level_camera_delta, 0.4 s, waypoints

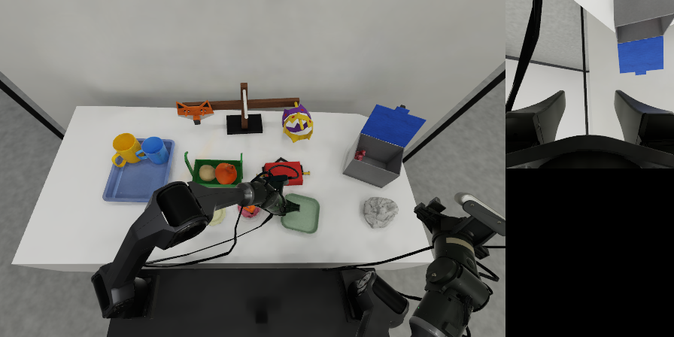R 451 529 165, 56 48 67, -75 -5 66, 61. L 116 809 256, 34 94 9, -93 32 21, 3. Camera 859, 2 89 46, 100 -2 0

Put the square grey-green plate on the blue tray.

R500500500500500500499 L501496501500500499497
